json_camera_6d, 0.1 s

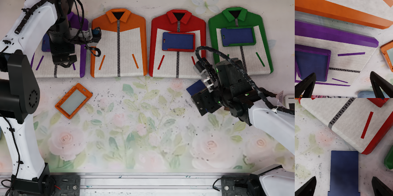R 180 -20 872, -28 -12 95, 82 -55 17, 89. L -262 -145 893, -15 35 93, 24 92 -31, 89. Camera 872, -1 -30 -95
{"right": {"position": [0.180, -0.020, 0.872], "rotation": [-0.504, -0.826, -0.253, 0.818, -0.551, 0.167], "gripper": 0.089}, "left": {"position": [-0.262, -0.145, 0.893], "rotation": [0.961, -0.173, 0.216, 0.236, 0.921, -0.310], "gripper": 0.089}}

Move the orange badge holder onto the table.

{"right": {"position": [0.180, -0.020, 0.872], "rotation": [-0.504, -0.826, -0.253, 0.818, -0.551, 0.167], "gripper": 0.090}, "left": {"position": [-0.252, -0.118, 0.872], "rotation": [0.921, -0.335, 0.199, 0.381, 0.884, -0.272], "gripper": 0.090}}
